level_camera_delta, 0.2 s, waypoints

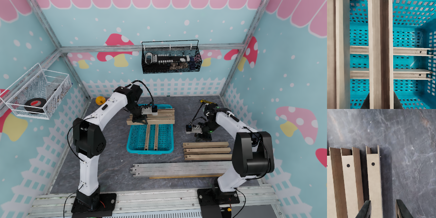R 204 708 385, -36 93 0, 1 1 100, 31. L -101 644 458, 43 90 -5, 3 -6 -100, 19. Camera 795, 0 76 66, 100 -1 0

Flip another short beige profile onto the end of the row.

R477466510490516521540 L510462494496484477481
